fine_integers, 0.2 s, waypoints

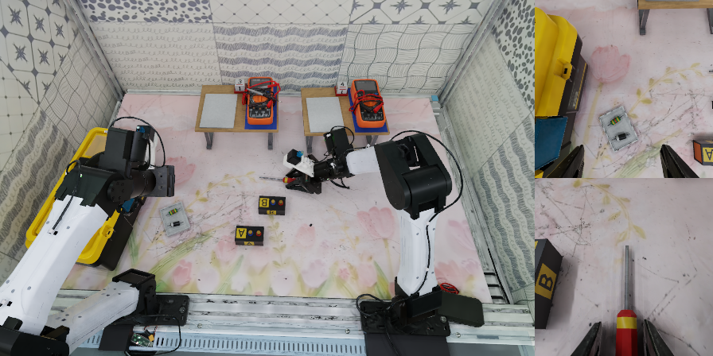R 379 -43 14, 6 81 -58, 100 -8 0, 36. L 255 276 212, 58 0 -82, 0 -100 0, 65. Camera -143 -3 863, 53 3 -85, 3 -100 -2
37923,-4285,1374,-17195,-15897,-8843,3624,25510,27617,21213,29912,47,9494,6496

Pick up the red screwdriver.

38238,-4401,1403,-17391,-15915,-8958,3123,25512,27628,21215,29917,50,9498,6648
